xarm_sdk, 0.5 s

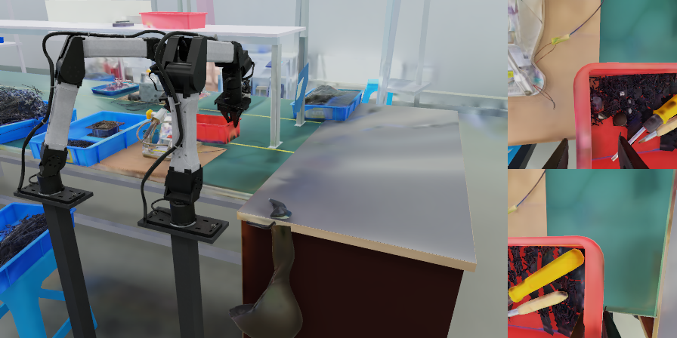R 366 -205 174, 29 12 -95, 0 -99 -13, 13. L 364 -24 181, 31 -17 -93, 0 -98 17, 39. Camera -773 -751 556, 85 35 -40, 38 -92 0
right.set_servo_cartesian([366.5, -205.3, 174.0, -172.3, -16.7, -2.2])
right.set_gripper_position(116)
left.set_servo_cartesian([364.0, -23.5, 180.6, 169.5, -18.0, 3.1])
left.set_gripper_position(364)

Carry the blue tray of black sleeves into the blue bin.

right.set_servo_cartesian([366.3, -206.3, 173.6, -172.3, -16.7, -2.4])
right.set_gripper_position(0)
left.set_servo_cartesian([366.3, -19.2, 170.4, 170.6, -16.7, 3.3])
left.set_gripper_position(0)
